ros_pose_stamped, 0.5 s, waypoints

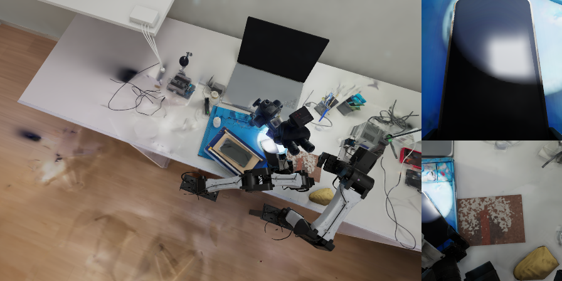R 281 -278 300, 47 0 -88, -1 -100 -1, 95. L 270 -117 24, 58 45 -68, 59 -80 -3, 85. Camera -64 145 1220, 27 10 -96, 34 -94 0
right_pose: {position: {x: 0.2809, y: -0.2782, z: 0.3005}, orientation: {x: -0.970, y: 0.004, z: -0.242, w: 0.003}}
right_gripper: {position: 0.0946}
left_pose: {position: {x: 0.2697, y: -0.1168, z: 0.0243}, orientation: {x: -0.872, y: -0.281, z: -0.377, w: 0.138}}
left_gripper: {position: 0.0849}

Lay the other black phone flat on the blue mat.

right_pose: {position: {x: 0.2809, y: -0.2781, z: 0.3005}, orientation: {x: -0.970, y: 0.004, z: -0.242, w: 0.003}}
left_pose: {position: {x: 0.2716, y: -0.1217, z: 0.0292}, orientation: {x: -0.872, y: -0.283, z: -0.381, w: 0.121}}
left_gripper: {position: 0.0444}
